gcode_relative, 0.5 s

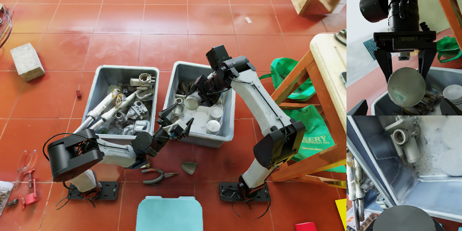R 315 -98 228, 8 50 -86, -49 -73 -47, 55. L 245 -51 240, 73 -65 21, -49 -72 -50, 82. Camera -121 -12 903, 47 0 -88, 1 -100 1

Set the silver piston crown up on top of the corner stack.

T1 G91 G1 X-0.6 Y0.5 Z0.1 A0.0 B0.0 C0.1 S15.0
T2 G91 G1 X16.8 Y-13.2 Z3.8 A0.0 B0.0 C0.0 S82.1
